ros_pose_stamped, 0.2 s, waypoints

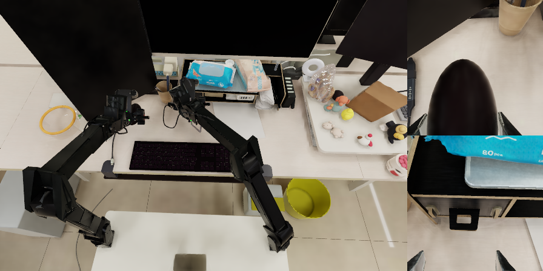R 541 22 194, 76 -1 -65, -2 -100 0, 57. L 443 248 227, 71 0 -71, -1 -100 -1, 58. Camera -89 -45 980, 50 1 -86, 2 -100 0
right_pose: {position: {x: 0.5415, y: 0.0221, z: 0.1938}, orientation: {x: 0.908, y: -0.008, z: 0.419, w: 0.001}}
right_gripper: {position: 0.0571}
left_pose: {position: {x: 0.4433, y: 0.2481, z: 0.2271}, orientation: {x: -0.924, y: 0.008, z: -0.382, w: 0.002}}
left_gripper: {position: 0.0576}

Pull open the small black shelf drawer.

right_pose: {position: {x: 0.5437, y: 0.0245, z: 0.1878}, orientation: {x: 0.910, y: -0.015, z: 0.414, w: 0.014}}
right_gripper: {position: 0.0562}
left_pose: {position: {x: 0.4385, y: 0.2519, z: 0.2325}, orientation: {x: -0.925, y: 0.012, z: -0.379, w: 0.000}}
left_gripper: {position: 0.0353}
